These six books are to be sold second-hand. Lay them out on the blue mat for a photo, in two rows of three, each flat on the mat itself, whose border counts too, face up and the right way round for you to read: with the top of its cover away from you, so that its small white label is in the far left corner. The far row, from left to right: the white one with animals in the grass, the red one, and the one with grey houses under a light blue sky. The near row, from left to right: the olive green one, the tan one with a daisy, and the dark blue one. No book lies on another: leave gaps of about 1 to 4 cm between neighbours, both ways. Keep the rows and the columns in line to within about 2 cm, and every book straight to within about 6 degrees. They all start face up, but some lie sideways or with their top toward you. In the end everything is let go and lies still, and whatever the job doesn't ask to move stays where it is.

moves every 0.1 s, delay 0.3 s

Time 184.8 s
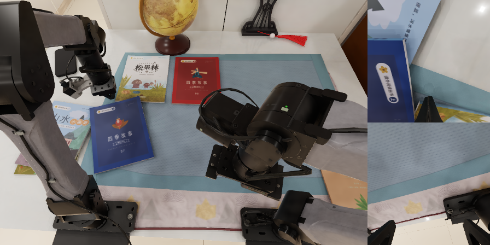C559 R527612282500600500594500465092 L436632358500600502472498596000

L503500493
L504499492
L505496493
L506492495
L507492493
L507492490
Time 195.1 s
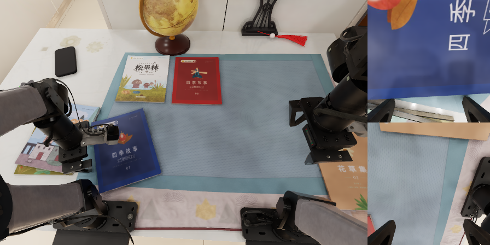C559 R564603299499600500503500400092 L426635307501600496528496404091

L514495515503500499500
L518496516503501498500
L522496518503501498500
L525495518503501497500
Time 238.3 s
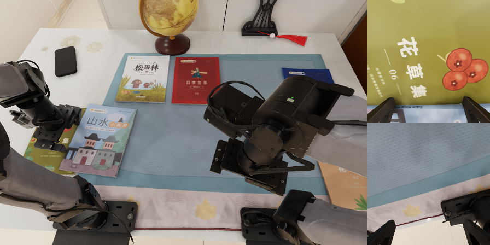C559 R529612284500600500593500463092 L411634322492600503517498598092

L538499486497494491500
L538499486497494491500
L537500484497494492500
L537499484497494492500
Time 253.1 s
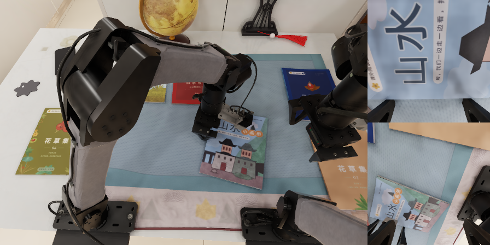C559 R565603300499600500514500401092 L516634330500600500469500405092

L517498494500503499500
L514498494499503500500
L514498495499503500500
L516498495499503500500
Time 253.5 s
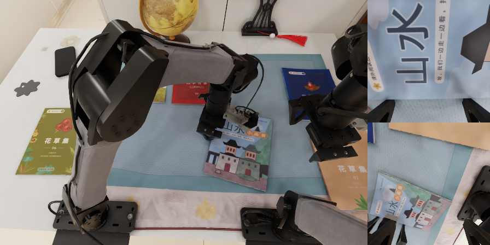C559 R565603300499600500514500401092 L519634329499600500467500406092

L514498495499503499500
L511498495
L509498495
L508498495
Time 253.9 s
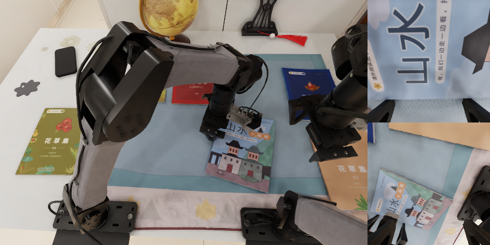C559 R565603300499600500514500401092 L522634329499600500465500406092

L508498495
L508498496
L505499497
L502499498
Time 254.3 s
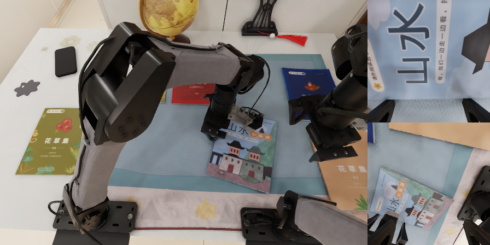C559 R565603300499600500514500401092 L523634329500600500465500406092

hold
hold
hold
hold
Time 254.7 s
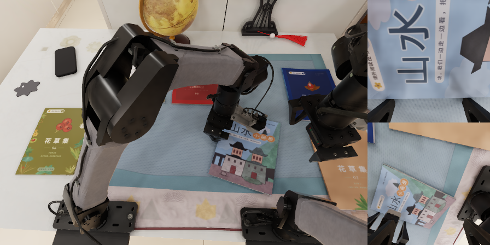C559 R565603300499600500514500401092 L524634328500600499463499407092

hold
L497494501
L495488502
L491473503501498501500
L487460504502497500500
R498502500500498500500 L472453504503490500500
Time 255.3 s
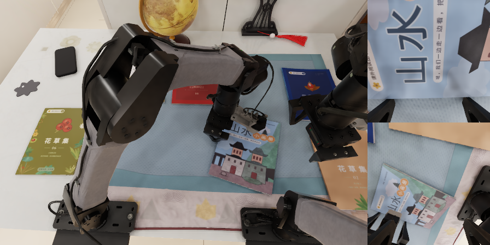C559 R565603300499600500514500401092 L524634328500600498463498407092

R496503500500497500500 L459449503505484499500
R483510497502488500500 L437457504506473498500
R471517495504480499500 L419473503506464499500
R451529491509466500500 L410484503507459500500
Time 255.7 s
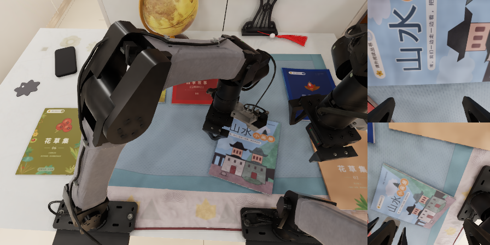C559 R565603300499600500514500401092 L522627327499600497465497406092

R441535492515458501500 L412487507509456499500
R433540488513453503500 L416480511512455497500
R430541487509452504500 L416475512514455497500
R437536484504457503500 L414473511514455497500
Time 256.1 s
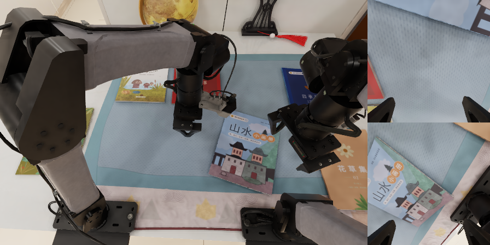C559 R552610295499600502546502411092 L493618325500600497502497400092

R445531482502463502500 L412475508512456498500
R463524487501477501500 L410477504509457498500
R477520491500486501500 L409479498507458498500
R489518495500494501500 L411480494505459497500
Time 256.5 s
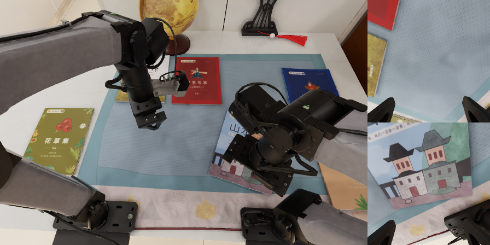C559 R532621286497600503586504449092 L467610329505599509547506412092

R494517495500495500500 L414480491505460495500
R497518494499496500500 L418479492505462494500
R498518495499498499500 L420474497507465494500
R498516497 L429473501508469494500
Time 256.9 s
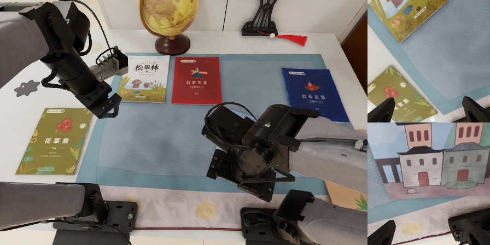C559 R528626283499600500591501460092 L436604329502599515583506445092

R497515498 L436479501506473494500
R497513499 L455486499504481495500
R496512500 L469489499504487497500
R496511500 L486492499503493499500
